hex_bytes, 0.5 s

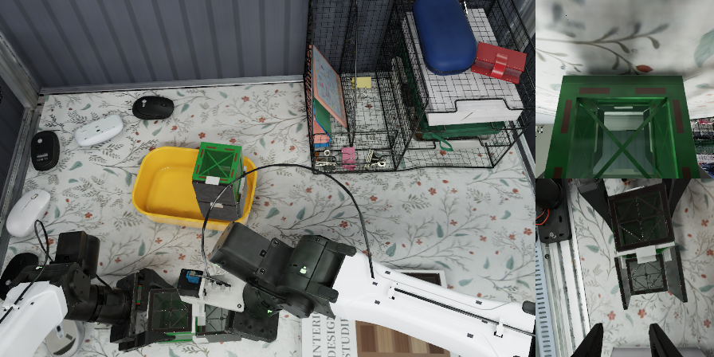R -59 711 155, -45 89 -6, 11 12 99, 38. L -185 802 179, 71 70 3, -5 0 100, 77. Camera 864, -1 87 49, 100 1 0

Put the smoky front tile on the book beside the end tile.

8CA7B89337CE79569292A800800800800800800996
